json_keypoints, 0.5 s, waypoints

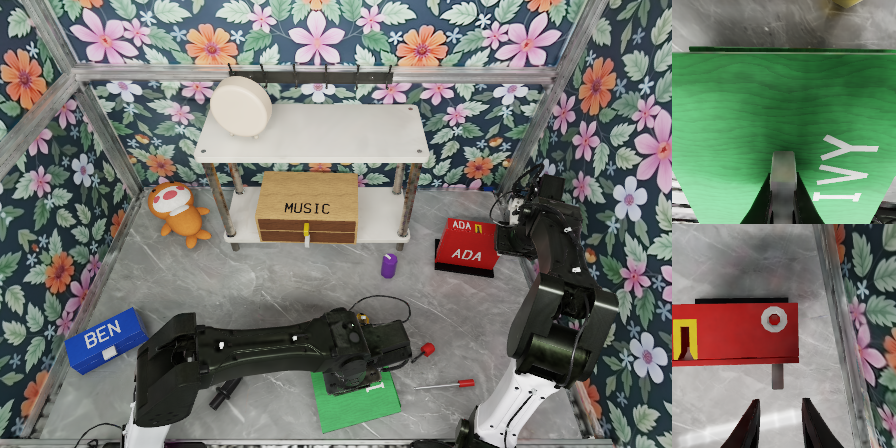R 415 -454 154, 41 -9 -91, -19 -98 1, 31. L 135 -82 86, 13 -6 -99, 22 -97 9, 14. Camera -130 -44 883, 64 -1 -76, 0 -100 1
{"right": {"points": [365.2, -443.8, 262.8, 419.5, -429.4, 153.8, 409.9, -479.1, 154.2]}, "left": {"points": [119.3, -74.1, 204.5, 138.9, -98.1, 87.3, 131.4, -65.3, 84.2]}}

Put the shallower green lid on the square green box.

{"right": {"points": [365.2, -443.8, 262.8, 419.6, -428.7, 153.8, 409.8, -479.7, 154.2]}, "left": {"points": [133.6, -83.0, 202.1, 150.6, -101.4, 84.4, 146.1, -82.0, 82.4]}}
